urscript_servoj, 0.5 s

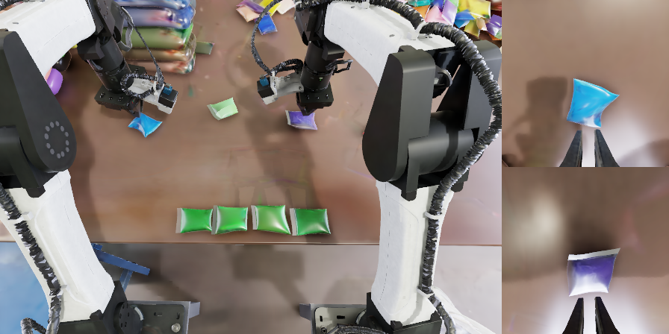R joints 12 134 115 -72 0 -81, 442 -122 54, -1 0 -100, 100 6 -1, 11. L joints 6 129 107 -70 0 109, 428 263 59, -2 0 -100, -98 22 2, 12. Camera 55 1 565, 42 0 -91, 2 -100 0
servoj([0.2009, 2.3410, 2.0154, -1.2597, -0.0031, -1.4213]) # right
rq_move(225) # right
servoj([0.1103, 2.2464, 1.8743, -1.2169, -0.0039, 1.9024]) # left
rq_move(223) # left

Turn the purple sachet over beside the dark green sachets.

servoj([0.3044, 2.4288, 2.1063, -1.3358, 0.2722, -1.2989]) # right
rq_move(57) # right
servoj([0.0169, 2.1434, 1.6350, -0.9737, -0.2418, 1.9404]) # left
rq_move(58) # left
